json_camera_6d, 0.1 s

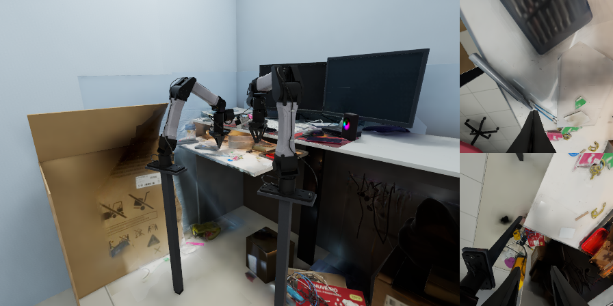R 133 -65 1138, 0 95 31, 40 -29 87, 42. L -64 -42 1415, 0 96 29, 88 -14 46, 0. Camera 450, -2 -95 -31
{"right": {"position": [0.133, -0.065, 1.138], "rotation": [-0.918, -0.127, 0.375, 0.396, -0.287, 0.872], "gripper": 0.042}, "left": {"position": [-0.064, -0.042, 1.415], "rotation": [-0.480, -0.258, 0.839, 0.877, -0.143, 0.458], "gripper": 0.000}}

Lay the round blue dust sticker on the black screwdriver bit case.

{"right": {"position": [0.133, -0.065, 1.138], "rotation": [-0.919, -0.125, 0.373, 0.394, -0.288, 0.873], "gripper": 0.042}, "left": {"position": [-0.045, -0.043, 1.377], "rotation": [-0.437, -0.268, 0.859, 0.899, -0.151, 0.410], "gripper": 0.000}}
